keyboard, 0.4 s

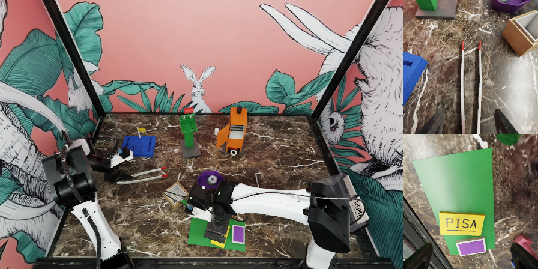R 70 809 267, 1 100 6, 28 -6 96, 93. L -288 817 481, 71 68 17, 26 -3 -97, 59. Camera 887, 1 77 64, 100 -2 0

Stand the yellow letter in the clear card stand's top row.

R> d4 f10 s1
